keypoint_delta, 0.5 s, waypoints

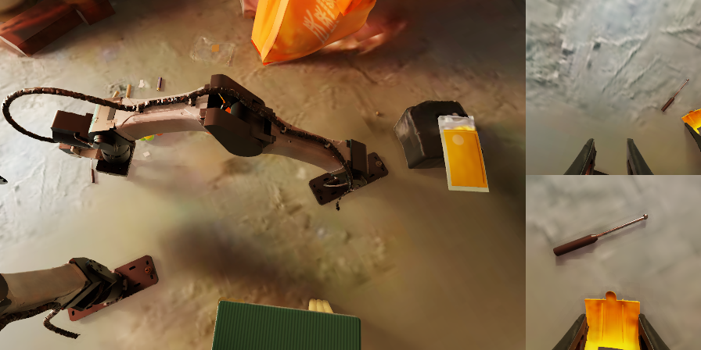R -379 683 267, -39 92 2, 8 1 100, 46. L -548 544 168, -14 98 10, 67 2 74, 30. Camera 701, -1 94 33, 100 1 0

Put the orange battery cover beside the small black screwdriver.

R496503504498499520496498486 L500500499505500504499500497
